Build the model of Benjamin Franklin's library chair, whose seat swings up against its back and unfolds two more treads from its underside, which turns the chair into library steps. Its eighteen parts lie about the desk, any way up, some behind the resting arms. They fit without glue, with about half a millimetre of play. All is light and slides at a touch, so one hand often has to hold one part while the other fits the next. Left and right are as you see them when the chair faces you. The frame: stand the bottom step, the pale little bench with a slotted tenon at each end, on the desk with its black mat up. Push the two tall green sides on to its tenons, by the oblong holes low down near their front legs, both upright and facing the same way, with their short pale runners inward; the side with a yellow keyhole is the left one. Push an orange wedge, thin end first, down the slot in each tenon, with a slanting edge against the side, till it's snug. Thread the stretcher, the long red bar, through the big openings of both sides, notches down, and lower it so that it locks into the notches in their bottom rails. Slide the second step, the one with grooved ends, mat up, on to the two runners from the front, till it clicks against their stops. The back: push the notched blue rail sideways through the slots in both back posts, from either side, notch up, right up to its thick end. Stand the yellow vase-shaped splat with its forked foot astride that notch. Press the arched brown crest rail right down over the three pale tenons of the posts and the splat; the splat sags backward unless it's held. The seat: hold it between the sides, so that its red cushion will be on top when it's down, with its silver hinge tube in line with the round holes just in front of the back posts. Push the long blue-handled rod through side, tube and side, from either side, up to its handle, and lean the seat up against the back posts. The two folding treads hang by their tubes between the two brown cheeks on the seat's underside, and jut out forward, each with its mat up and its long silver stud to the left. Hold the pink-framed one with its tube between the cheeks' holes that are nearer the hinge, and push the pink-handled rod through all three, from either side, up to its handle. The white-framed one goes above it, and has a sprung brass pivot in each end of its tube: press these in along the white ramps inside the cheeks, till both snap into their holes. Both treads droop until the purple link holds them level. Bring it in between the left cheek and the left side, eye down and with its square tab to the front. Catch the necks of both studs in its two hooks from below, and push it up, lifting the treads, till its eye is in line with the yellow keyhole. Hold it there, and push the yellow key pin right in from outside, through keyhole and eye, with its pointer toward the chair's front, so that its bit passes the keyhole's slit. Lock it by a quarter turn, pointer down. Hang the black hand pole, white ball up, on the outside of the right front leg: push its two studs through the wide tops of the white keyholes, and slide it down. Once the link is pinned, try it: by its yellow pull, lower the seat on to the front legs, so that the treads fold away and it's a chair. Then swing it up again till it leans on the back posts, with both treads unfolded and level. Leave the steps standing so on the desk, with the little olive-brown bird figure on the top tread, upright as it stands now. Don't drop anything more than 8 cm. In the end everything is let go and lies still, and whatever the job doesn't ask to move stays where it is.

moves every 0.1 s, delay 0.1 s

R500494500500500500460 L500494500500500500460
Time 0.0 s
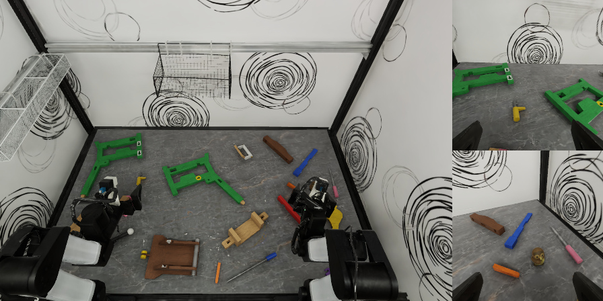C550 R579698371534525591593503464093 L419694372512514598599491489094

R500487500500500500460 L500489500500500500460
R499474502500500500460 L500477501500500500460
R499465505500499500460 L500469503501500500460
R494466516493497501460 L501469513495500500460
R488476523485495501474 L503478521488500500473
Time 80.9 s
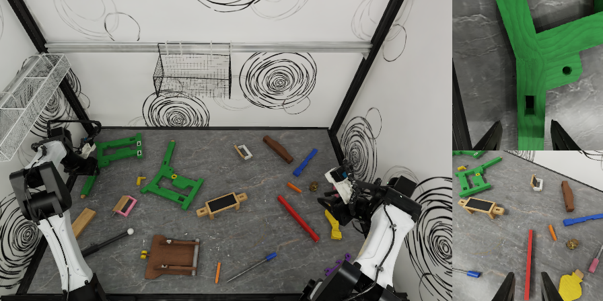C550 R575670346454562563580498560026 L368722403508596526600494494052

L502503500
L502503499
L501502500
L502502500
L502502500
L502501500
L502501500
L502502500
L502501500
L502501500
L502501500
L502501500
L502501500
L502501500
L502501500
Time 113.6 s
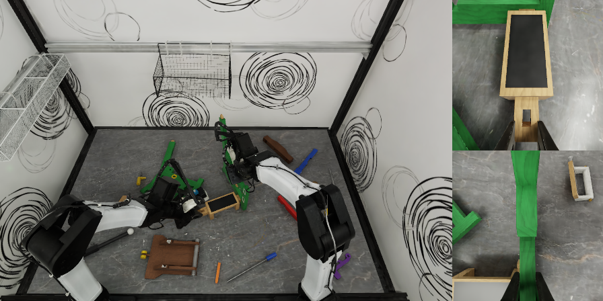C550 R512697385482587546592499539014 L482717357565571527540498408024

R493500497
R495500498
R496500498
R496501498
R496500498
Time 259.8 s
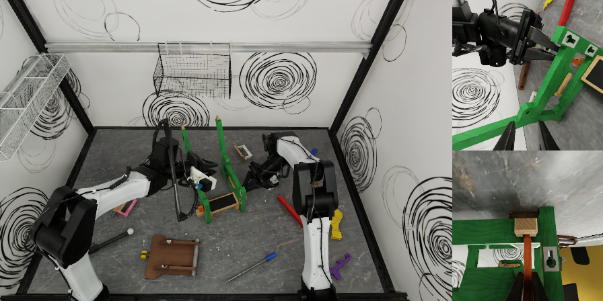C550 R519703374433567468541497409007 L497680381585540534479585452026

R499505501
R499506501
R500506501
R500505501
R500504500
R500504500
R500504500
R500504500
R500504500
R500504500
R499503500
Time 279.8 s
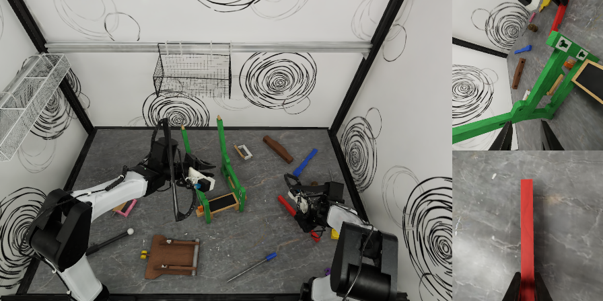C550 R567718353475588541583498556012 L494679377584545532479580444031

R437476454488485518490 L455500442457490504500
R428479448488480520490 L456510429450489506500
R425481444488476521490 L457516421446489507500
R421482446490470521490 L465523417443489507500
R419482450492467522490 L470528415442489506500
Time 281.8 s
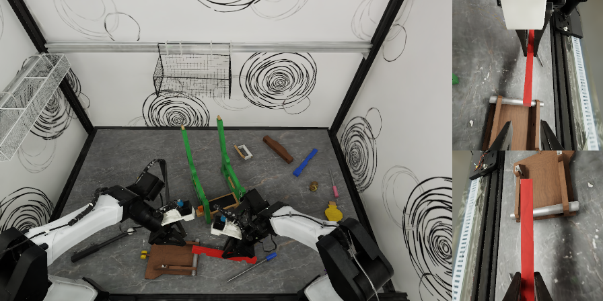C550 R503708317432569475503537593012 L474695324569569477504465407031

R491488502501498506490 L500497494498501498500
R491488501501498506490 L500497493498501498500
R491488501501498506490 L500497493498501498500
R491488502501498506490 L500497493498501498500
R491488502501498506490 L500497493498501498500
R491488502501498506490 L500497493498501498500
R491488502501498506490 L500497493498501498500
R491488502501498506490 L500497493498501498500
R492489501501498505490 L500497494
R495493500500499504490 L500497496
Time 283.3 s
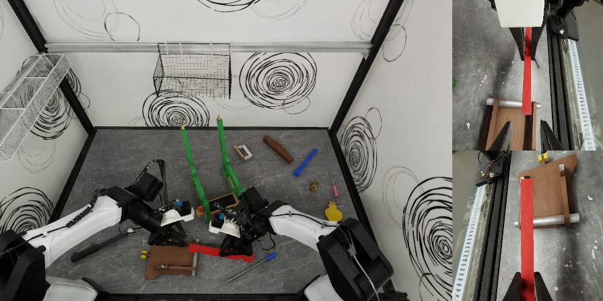C550 R501705317429566474500536593012 L474694322571567476503464407031

L499501498
L499501498
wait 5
L502502500
L504505499
L507508499500501501500
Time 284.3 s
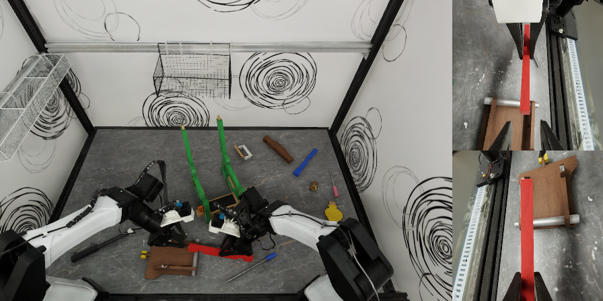C550 R501705317429565474499536593012 L474694321570567475503463407031

L509509500
L511510502
L510512503
L508512505
L508512506
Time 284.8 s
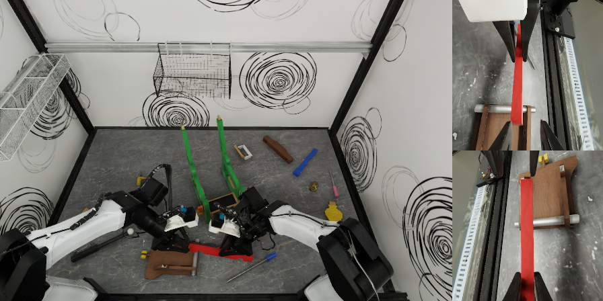C550 R501705317429565474499537593012 L477696319570566473500462407031

L507512506
L508512506
R499499501 L508512506
R498498502502499502490 L508512506
R497497502502499503490 L507510507
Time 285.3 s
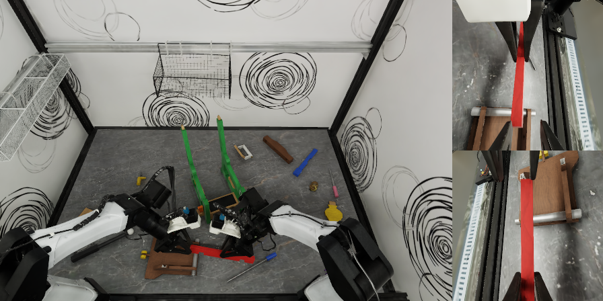C550 R502706316431567473501538592012 L479698318570567473502461408031

R496496503503499503490 L507509507
R495495503503499504490 L506507507
R495495503503499504490 L506507507
R495495503502499504490 L505507507
R495495504502499504490 L505507507
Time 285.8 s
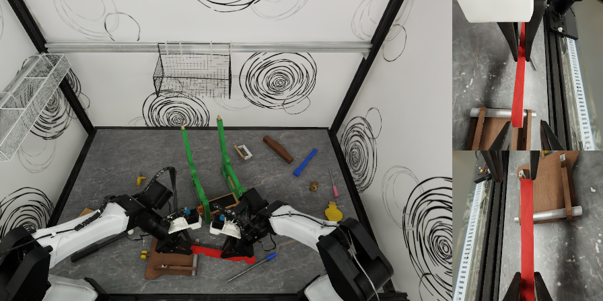C550 R502706316431568473502538592012 L479699318570567473502461408031

R495495504502499504490 L505507507
R495494504502499504490 L505507507
R495494503502499504490 L505507507
R494494503502499505490 L505506506
R493493503502498506490 L503503505
R493492503502498506490 L502502504
R492492503503498506490 L502502504502500500468
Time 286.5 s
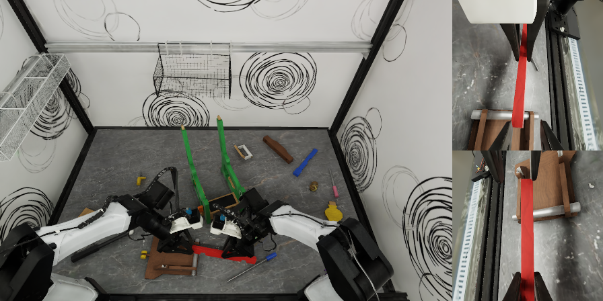C550 R503707316432569474503538592012 L480700319569567474502461408031

R492492503503498506490 L502502504502500500468
R492493505503499506490 L502501500499500499487
R492492504503498507490 L502500500
R492492504503498507490 L502500500
R492492504503498507490 L502500500
R492492504503498507490 L502500500
R492492503503498507490 L502500500
R492492503503498507490 L502500500
R492492503503498507490 L502500500
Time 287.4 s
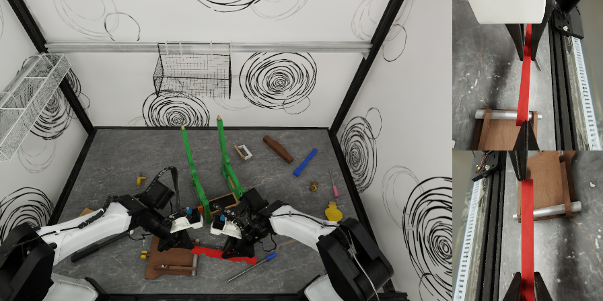C550 R503707316433569473503539592011 L480700320569568475503463407000

R492492504503498506490 L502500500
R492491504503498506490 L502500500
R492491503503498506490 L502500500
R492491504503498506490 L502500500
R492491504503498506490 L502500500500500499532
R492491504503498506490 L502500500500500499532
R492491503502498506490 L502500500500500499522
R496494501501499504490
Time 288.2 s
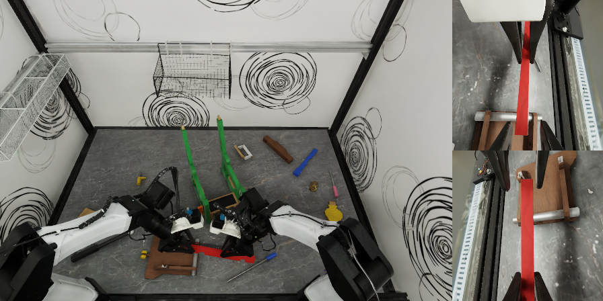C550 R501706317429566474501537593012 L481700320570567475502464407031

R502501498
R505505497499500496490 L498500500
R507507496498501494490 L497500499
R508508496498501493490 L498500499
R508508496498501493490 L495498500
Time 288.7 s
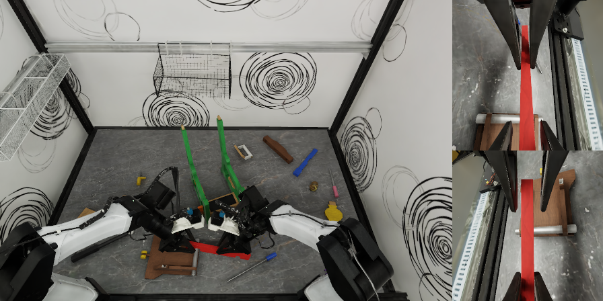C550 R499703318425562474496535594012 L481700320570567476502464407031

R508508496498501493490 L492495501
R508508496498501493490 L488490502
R508508496498501493490 L485486504
R508508496498501493490 L485482505
R508508496498501493490 L486479505
R507508497499501494490 L489480503
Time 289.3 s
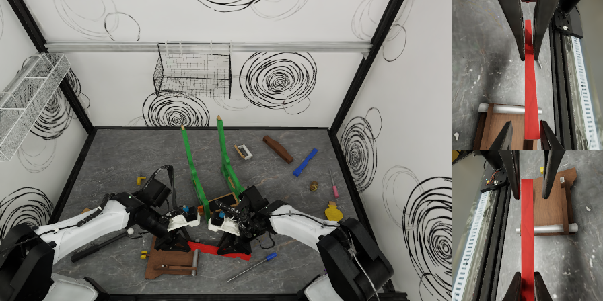C550 R499703318426562474497536593012 L477699321569568475504462408031

R505506499500501495490 L490481502
R504505500500501496490 L493484501
R504505500500501496490 L495486501
R504505500500501497490 L497487501
R503504500500501497490 L498487501
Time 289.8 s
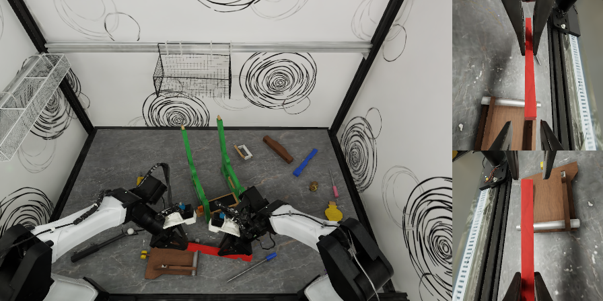C550 R500704317427563473498537593012 L475698321568568474503461408031

R503504500500501497490 L499486502
R503504500500501497490 L499488502
R503504500500501497490 L499491502
R503504500500501497490 L499493502
R503504500500501497490 L499493502
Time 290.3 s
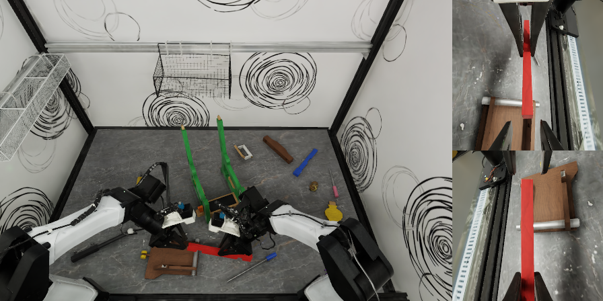C550 R500704317428564473498537593012 L475696321569568474503462408031

R503503500 L499492502
R502502499 L499493502
R501502499 L499493502
L499492502
L499492502
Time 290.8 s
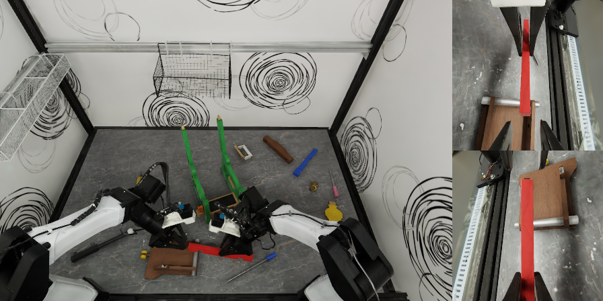C550 R501705317429565474499536593012 L474696321569568474503462408031

L499493502
L500492502
L499492502
L499492502
L500492502
L500492502
L500492502
L499492502
L500492502
L499493502
L499495502
L499495502
L500495502
L500495501
L499496501
L499496501
R500499500 L491493507500497499500
R500499500501499499490 L483490513500493499500
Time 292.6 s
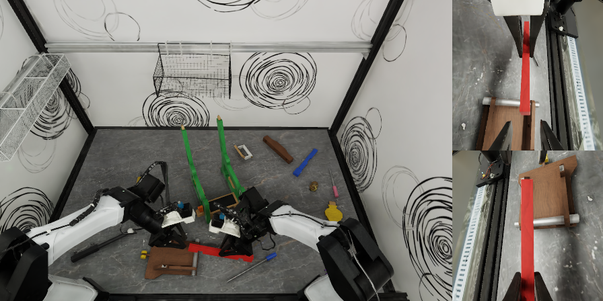C550 R501705317429565474500537593012 L474695322569567474503462408031

L470486520501487499500
L461482523502483499500
L448478523502478499500
L439477521501475499500
R500498501 L432476516502473499500
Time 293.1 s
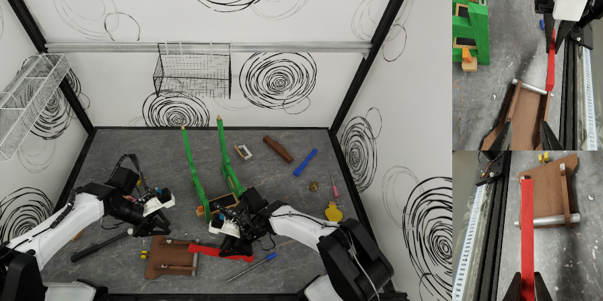C550 R501705317430566474500536593012 L459690332574567494525464410031

R499498502 L431474511503472499500
R499498503 L433473511507474500500
R499497503 L436472513511476501500
R499498503 L442473515514481504500
R499498503 L446475516515485505500
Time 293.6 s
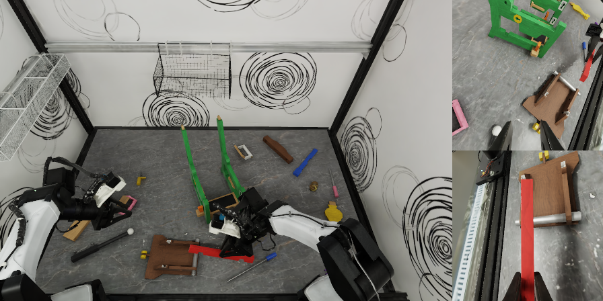C550 R501705316430566473500537593012 L429680342568566532561473426031

R498498503 L454477514514489507500
R498498503 L457479512513490507500
R498498503 L465484508510492506500
R498498503 L469487506509493505500
R498498503 L477490504507496504500
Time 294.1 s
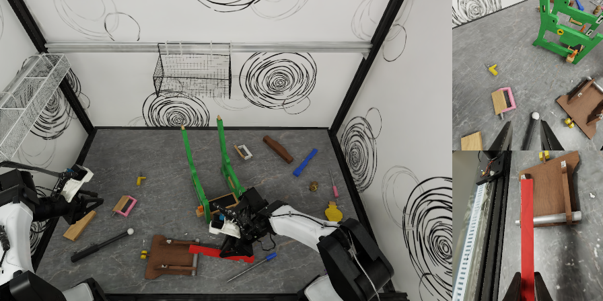C550 R501705316430566473500537593012 L410672347554563555576491436031

R499498503 L481491504506497504500
R499499502 L499497502502502501500
L514503499498505498500
L532510494492510494500
L545516488488513491500
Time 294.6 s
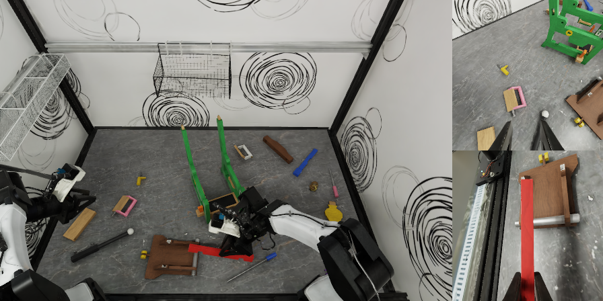C550 R501705317430566474499536593012 L407670348551563559577497436031

L557523477481516489500
L564528469476517488500
L569528466476522491500
L571528466477525495500
L570528471482528498500
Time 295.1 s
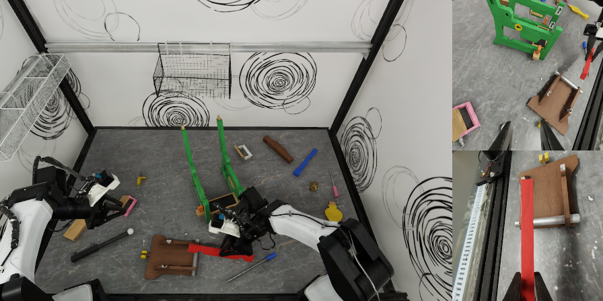C550 R501705317430566474499536593012 L433677339571565528553477419031

L568528476486529501500
L561527480491527503500
L556525482494524504500
L546523483497519504500
L540521484498516504500
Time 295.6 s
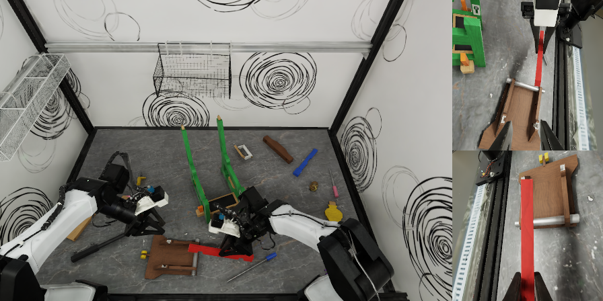C550 R501705317430566474499536593012 L461685327575565485513464408031

L530521489499509503500
L523523492499504504500
L514522497499500504500
L510521500499498504500
L505517502499497504500
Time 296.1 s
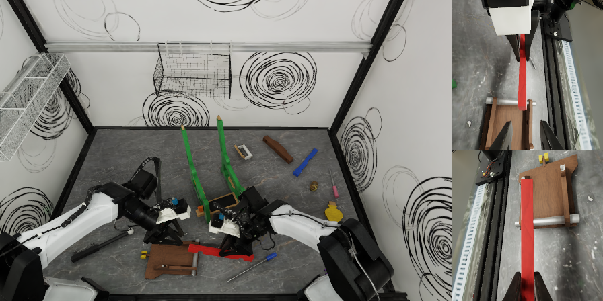C550 R501705317430566474499536593012 L473690322572565475500464407031

L501514502499498504500
L499511502499498504500
L498511501499498504500
L497510500499498504500
L497511500499499504500
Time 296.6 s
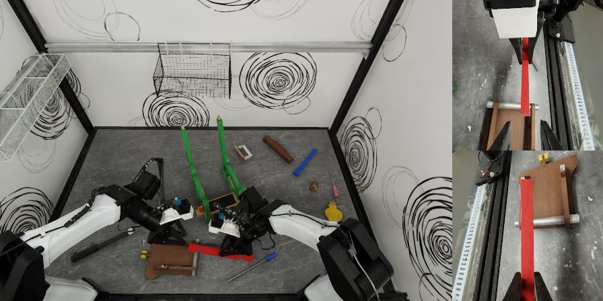C550 R501705317430566474499536593012 L475691323572565476501464407031

L497510499498499504500
L497510499498499504500
L497510499498499504500
L497510499498499504500
L497510499498499504500
L497510499498499504500
L497510499498499504500
L497509499499499504500
L497507499499499503500
L498503500
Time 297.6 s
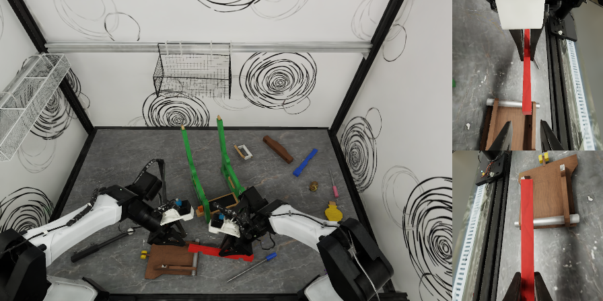C550 R501705317430566474499536593012 L474693323571566476502463407031

hold
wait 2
L502504499
L504506498
L507508496
L509509497
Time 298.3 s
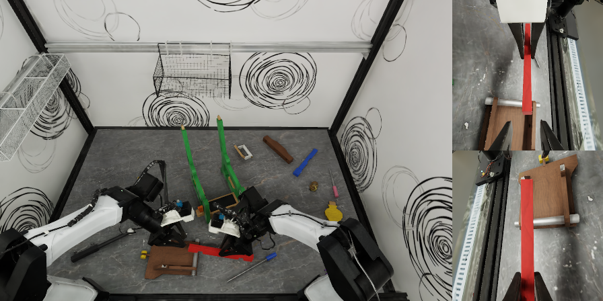C550 R501705317430566474499536593012 L475695322570567475503463407031

L511509498
L510509500
L509507501
L508506502
L508505502
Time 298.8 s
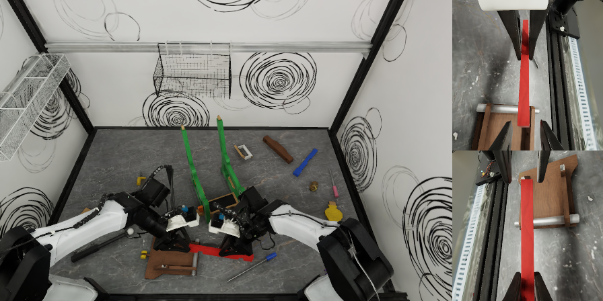C550 R501705317430566474499536593012 L478698320570567475503462408031

L507505501
L506504501
L506504501
L505503502
L503502502
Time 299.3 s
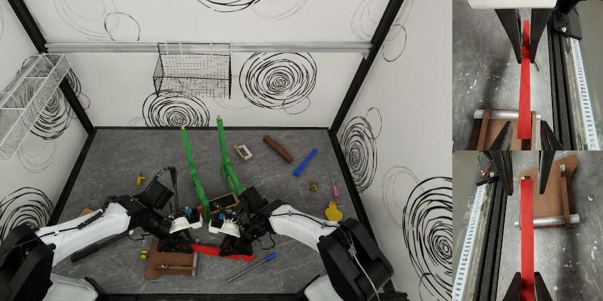C550 R501705317430566474499536593012 L480700320570567475503462407031

L502501502
hold
hold
L501500501500500499468
L501500501500500499468
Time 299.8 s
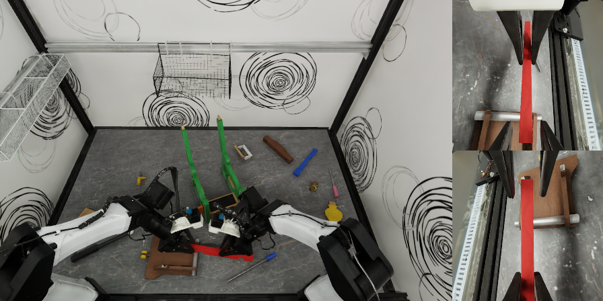C550 R501705317430566474499536593012 L480700320570567475503462407022

L500500500500500500487
L501500500500500500489
L501500500500500500489
L500500500500500500489
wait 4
R500500500500500500514
R500500500500500500513
R500500500500500500511
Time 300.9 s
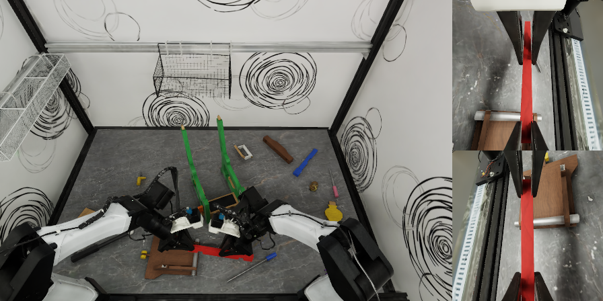C550 R501705317430566474499536593018 L480700320570567476504462407011

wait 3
R503497501
R506494502
R510491503
R514488503
R516487502
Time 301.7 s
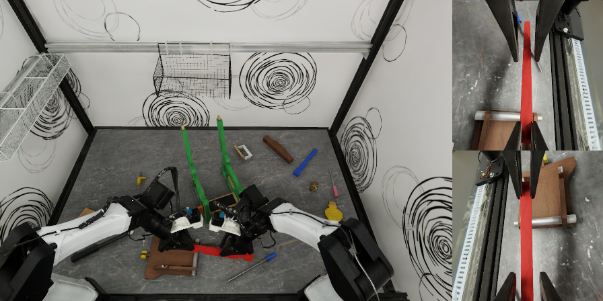C550 R502704319430567474499535594024 L480700320570567476504462407011

R515486499
R513487497
R511489496
R508491495 L490500505499498501490
R505493495 L479499510498495502490
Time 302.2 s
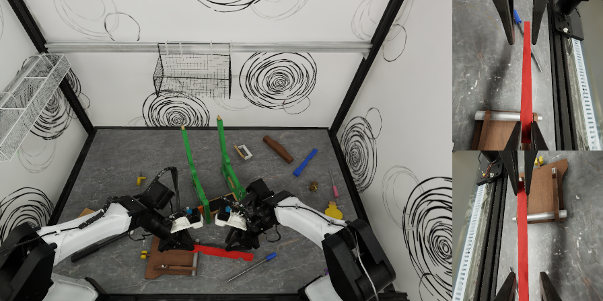C550 R506701321430567475500535594024 L480700320570567476504462407011

R503494495 L462497513496492504490
R502494497 L450495514495489505490
R508494506499505499500 L448490508494490504490
R514493515499510496500 L450485502495491503490
R526492528498519492500 L456482497496493501490
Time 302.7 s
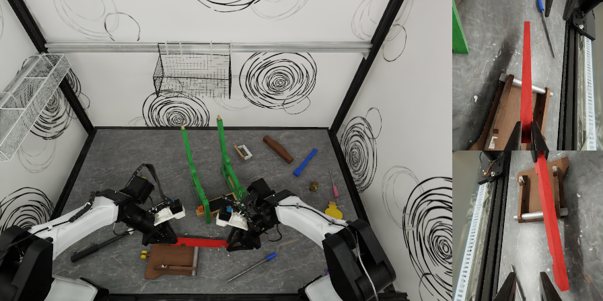C550 R507700321430567475501536593024 L464702326569570481521456413011

R535493535496524487500 L460480494496494500490
R550493542494532483500 L464479492496494499490
R560494544492536480500 L466478490495493498490
R565495546491539478500 L468477489496493496490
R566496547492539477500 L469476489496493494490
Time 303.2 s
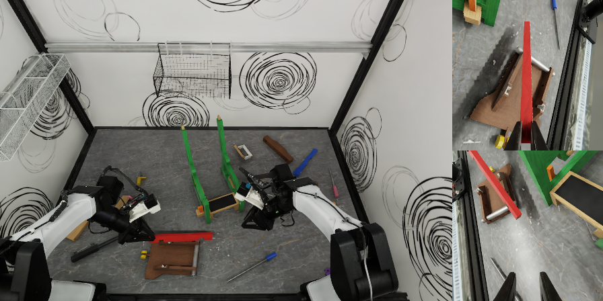C550 R521696339434575498538536585024 L448698327570570487535451420011

R549501557496532479500 L471478493499493491490
R534508565500527480500 L473480497501492489490
R517513568503520483500 L475486506505493486490
R509512570508518485500 L476492514509493485490
R502508566510515487500 L478498521513494486490
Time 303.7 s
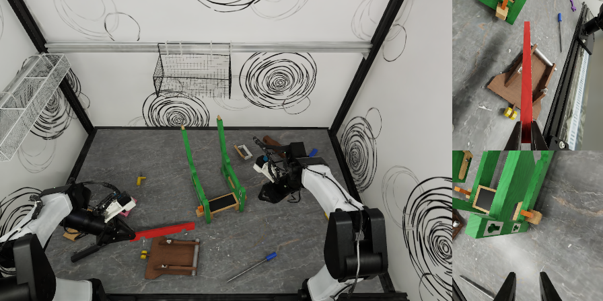C550 R535696364454587517572525565024 L434695327577564498542447427011

R499505562511513489500 L479500526518495488490
R500504553511512492500 L480505533523497492490
R501503546510511493500 L479509540526498495490
R501502535508509494500 L482512550530501499490
R501501530507508495500 L483513557533503503490
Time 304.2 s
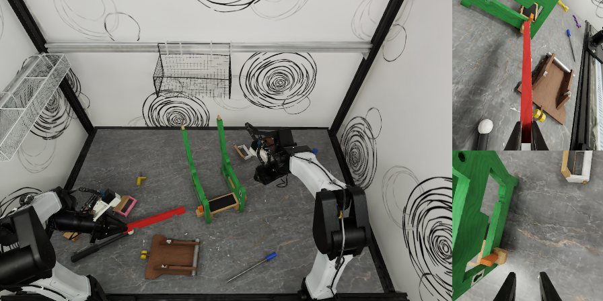C550 R533698384465588531581512558024 L425701337582555513542456421011

R502500520505506496500 L488510560534504505490
R503501513504505497500 L492508560533505505490
R503501508503503497500 L498503552528505504490
R502501506502503497500 L501500544524504502490
R502501505502502497500 L506496532517502500490
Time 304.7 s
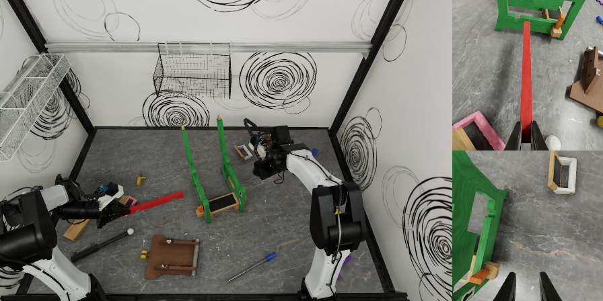C550 R533698389468587536583508555024 L422708356579555527539488409011

R502501505502502498500 L511493524511500499490
R502501505502502498500 L513492517506499497490
R502501505502502498500 L513492512503499496490
R502501504501502498500 L509491507502499496490
R502502504501502498500 L505491505502499496490
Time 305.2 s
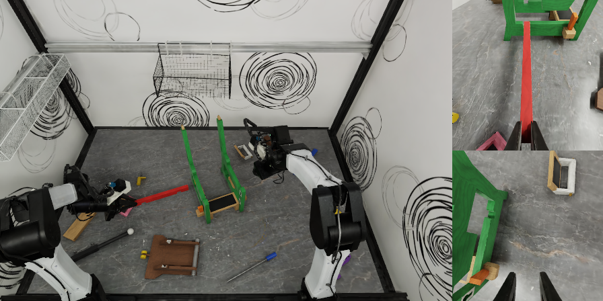C550 R532698389468587537583508555024 L425709363579554531537499407011

R502502504501502498500 L503491502501499496490
R502502504501502498500 L503491500501499496490
R502501504501502498500 L503491499501499496490
R502501504501502498500 L503491499501500496490
R502501504501501498500 L503490500501500497490
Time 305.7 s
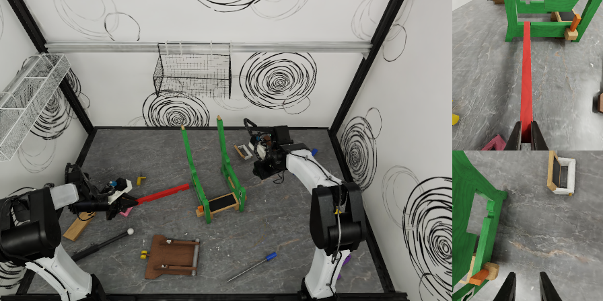C550 R533698389468587537584508554024 L426709364578554531538498408012

R502501504 L503490500501500497490
R502501504 L503490500502500497490
R502501503 L502490500502500497490
R502501503 L502490500502500497490
R502501503 L503490500501500497490
R502501503 L503490500501500497490
R502501503 L503490500501500497490
R502501503 L502490500502500497490
R501500503 L502490500502500497490
L502490500502500497490
L502491500502500497490
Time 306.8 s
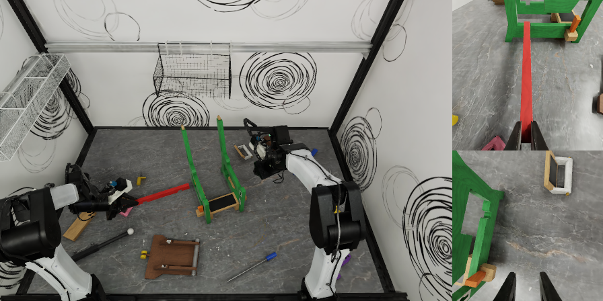C550 R533699390470588537584506554024 L426709364579553531538498408012

L502491500502500497490
L502491500
L502491500
L501492500
L501492500
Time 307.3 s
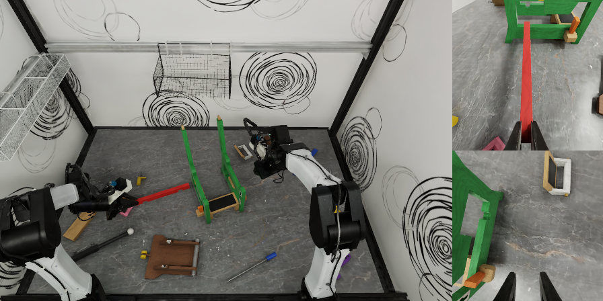C550 R533698390470588538584506553024 L426709364579552531538498408012

L501493500
L501493500
L501493500
L501494500
L501494500
L501495500
L500495500
L500495500
L501495500
L501495500
L501495500
L501495500
L501495500
L501495500
L501495500
L501495500
L501495500
L501495500
L500495500
L500496500
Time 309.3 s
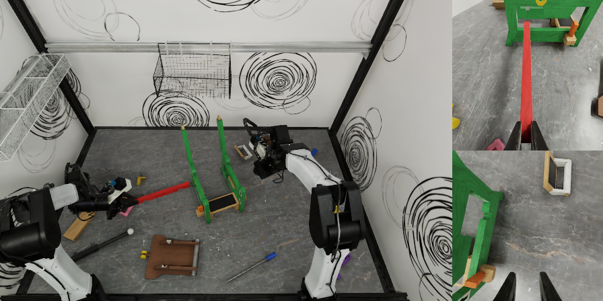C550 R533698390470588538584506554024 L427708364580551532538498408012

hold
hold
hold
L503497502499500502490
L507494503499501503490
L512493506498501503490
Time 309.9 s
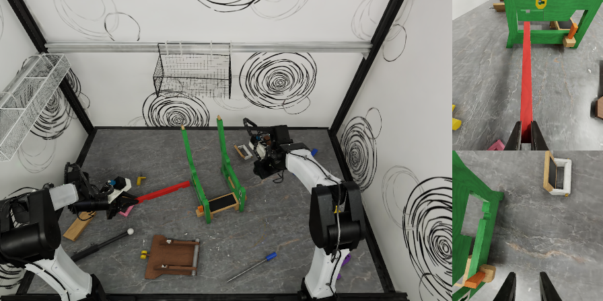C550 R533698390470588538584506554024 L427707364580550532538499407012

L514495508498500504490
L514499511499499504490
L513501514500498504490
L512503515500497504490
L513505514500497504490
